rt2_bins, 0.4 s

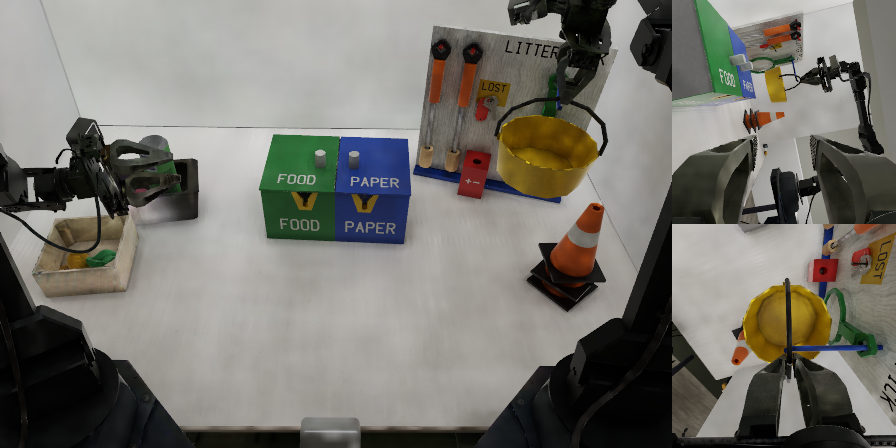R 441 -348 289, 0 1 -100, 95 -31 -1, 6. L 350 250 219, 24 -97 0, -20 -5 98, 43. Camera -257 -6 697, 72 1 -70, 1 -100 0

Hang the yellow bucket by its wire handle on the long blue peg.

0 136 126 127 128 128 128 255 128 128 128 128 128 128 88
